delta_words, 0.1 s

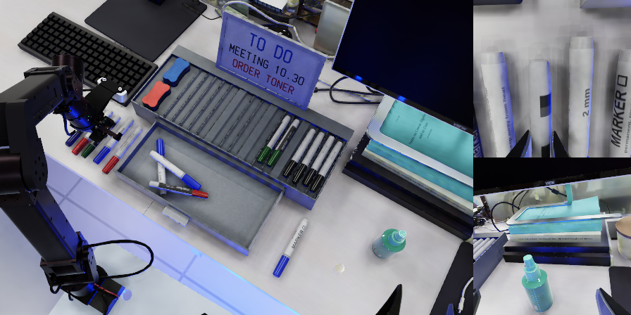R 305 702 79, 30 8 95, 94 17 -31, 88. L -316 843 471, 9 99 14, 84 0 -54, 14. Camera 867, 0 90 43, 100 0 0

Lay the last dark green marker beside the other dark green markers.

R right 0 tipaway 0 L right 9 up 42 tipaway 0 close 12
